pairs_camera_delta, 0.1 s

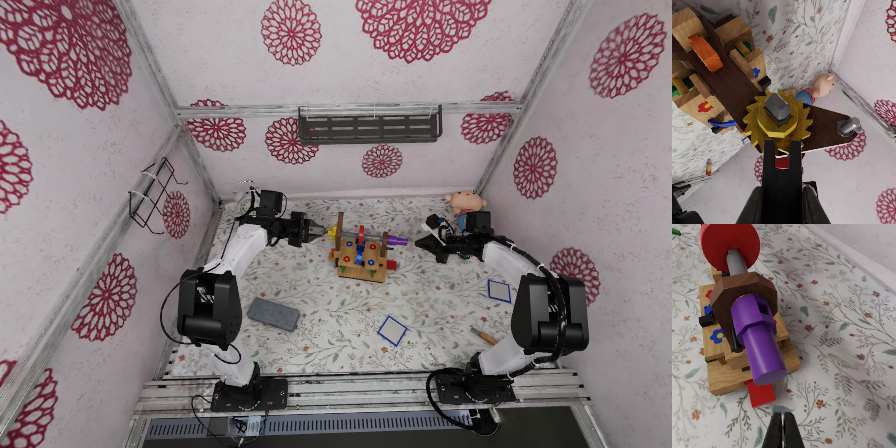R 266 63 888, -75 1 66, 47 -68 56, 0. L -53 22 870, 78 8 62, 11 -99 -2, 23. Camera 891, -1 -64 -77

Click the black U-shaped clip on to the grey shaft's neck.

R: position x=+0 y=+0 z=+0 rotation rx=+0.1 ry=+0.0 rz=+0.0 | L: position x=+1 y=+4 z=+3 rotation rx=-0.5 ry=+0.0 rz=+0.4 grip=-23
